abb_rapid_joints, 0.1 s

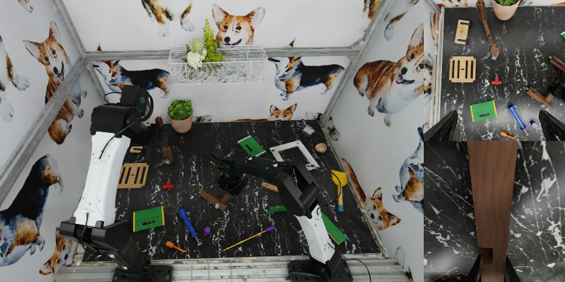R joints 42 126 96 -59 0 81, 309 -21 18, 0 0 -100, -62 -78 0, 22. L joints -9 93 123 -90 -5 -9, 335 257 351, 49 0 -87, -1 -100 -1, 94. Camera -130 61 891, 64 -1 -76, -3 -100 -1
T_ROB_R: MoveAbsJ [42.2,126.1,95.9,-59.1,-0.4,81.1], vmax, fine, tool0;
T_ROB_R: g_MoveTo 21.8;
T_ROB_L: MoveAbsJ [-9.4,93.2,122.6,-90.0,-4.8,-8.8], vmax, fine, tool0;
T_ROB_L: g_MoveTo 94.0;

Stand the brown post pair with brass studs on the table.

T_ROB_R: MoveAbsJ [42.2,124.7,99.2,-63.8,-0.3,81.0], vmax, fine, tool0;
T_ROB_R: g_MoveTo 0.0;
